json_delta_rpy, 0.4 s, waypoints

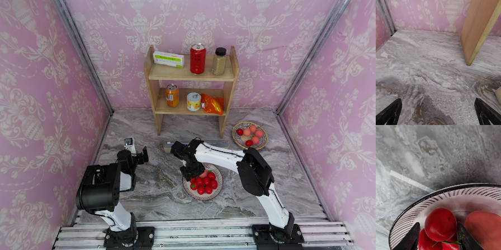R 246 42 43, -1 -1 -100, 49 -87 0, 48. L 385 333 81, 93 3 -36, 5 -100 5, 94. Camera -135 73 885, 65 -1 -76, -2 -100 0

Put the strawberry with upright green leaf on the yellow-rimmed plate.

{"right": {"position": {"x": -1.3, "y": -1.6, "z": -5.7}, "rotation": {"roll": 0.1, "pitch": 0.2, "yaw": 0.0}}, "left": {"position": {"x": 0.1, "y": 0.1, "z": 0.2}}}
